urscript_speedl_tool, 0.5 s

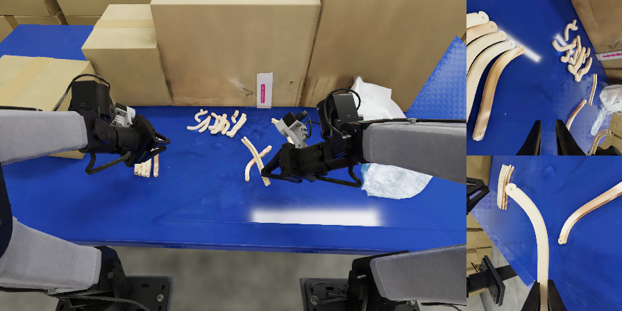R 75 482 318, -73 66 18, 69 68 25, 8. L -174 483 402, 51 70 50, 62 -70 34, 17. Camera 562, 0 80 60, 100 1 0

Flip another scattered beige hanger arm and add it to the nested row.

speedl(in_tool([0.081, -0.066, 0.067, 0.50, 0.00, 0.49]), a=5) # right
rq_move(255) # right
speedl(in_tool([-0.022, 0.052, 0.013, -0.57, -0.11, -0.34]), a=5) # left
rq_move(208) # left
